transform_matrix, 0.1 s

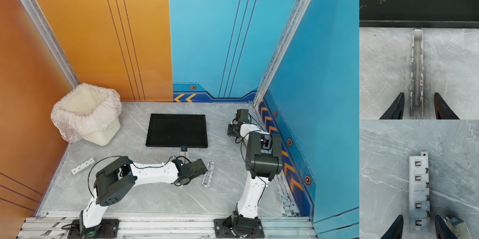R 480 -378 35, 53 -10 -84, -19 -98 0, 43. L 270 -75 32, 63 0 -78, -1 -100 -1, 41. Camera -122 -57 871, 64 0 -77, 0 -100 0
right matrix: 0.824 -0.191 0.533 0.480 -0.162 -0.982 -0.101 -0.378 0.543 -0.003 -0.840 0.035; gripper: 0.043
left matrix: 0.775 -0.010 0.632 0.270 -0.017 -1.000 0.004 -0.075 0.632 -0.013 -0.775 0.032; gripper: 0.041

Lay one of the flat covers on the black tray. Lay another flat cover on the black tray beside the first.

right matrix: 0.825 -0.177 0.536 0.479 -0.145 -0.984 -0.102 -0.378 0.546 0.006 -0.838 0.022
left matrix: 0.771 -0.019 0.636 0.270 -0.027 -1.000 0.003 -0.072 0.636 -0.020 -0.771 0.027
